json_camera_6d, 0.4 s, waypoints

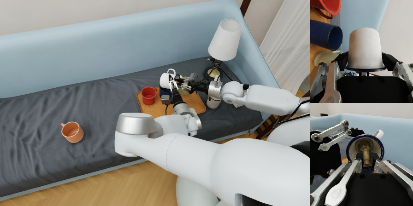R 101 -112 998, -88 -21 43, 39 -83 40, 20. L 84 -119 1007, -19 -76 62, -22 -59 -78, 83. Camera 974, 0 -55 -84
{"right": {"position": [0.101, -0.112, 0.998], "rotation": [-0.270, -0.519, -0.811, 0.392, -0.829, 0.400], "gripper": 0.020}, "left": {"position": [0.084, -0.119, 1.007], "rotation": [-0.955, 0.291, 0.057, -0.225, -0.585, -0.779], "gripper": 0.083}}

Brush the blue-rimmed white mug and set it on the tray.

{"right": {"position": [0.101, -0.111, 0.997], "rotation": [0.279, -0.955, 0.101, 0.383, 0.207, 0.900], "gripper": 0.000}, "left": {"position": [0.084, -0.119, 1.007], "rotation": [-0.955, 0.291, 0.057, -0.225, -0.585, -0.779], "gripper": 0.042}}
